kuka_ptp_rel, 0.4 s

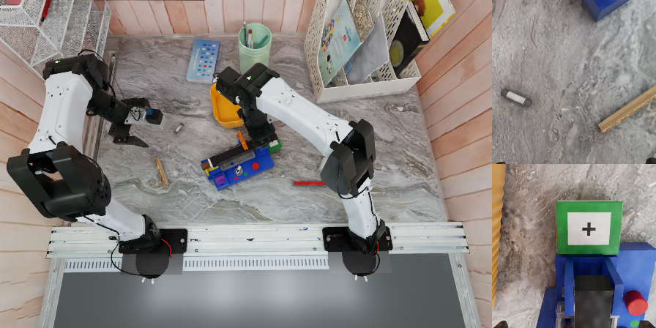R joints 46 127 120 -86 5 113, 298 -12 110, 2 -9 -100, -91 -40 2, 78. L joints 12 101 88 -87 23 114, 291 298 148, -8 -41 -91, -98 18 1, 81. Camera -18 20 808, 30 1 -95, -1 -100 -1

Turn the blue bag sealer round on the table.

R: PTP_REL {A1 -0.03, A2 -2.14, A3 -10.92, A4 6.66, A5 0.03, A6 0.35}
R: GRIP(69.6)
L: GRIP(79.6)
